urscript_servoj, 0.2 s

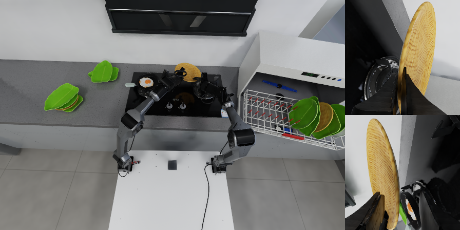R joints 8 90 -72 62 27 34, 451 -143 168, 76 50 -42, -46 -5 -89, 39. L joints -40 113 -116 12 42 -96, 464 -44 184, 73 -38 -57, 40 -44 80, 5. Camera -177 6 865, 48 0 -88, 1 -100 1
servoj([0.1413, 1.5624, -1.2513, 1.0856, 0.4677, 0.5855]) # right
rq_move(154) # right
servoj([-0.6939, 1.9720, -2.0184, 0.2125, 0.7341, -1.6800]) # left
rq_move(243) # left

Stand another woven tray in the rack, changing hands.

servoj([0.1506, 1.5852, -1.2781, 1.1002, 0.4305, 0.5612]) # right
rq_move(153) # right
rq_move(255) # left
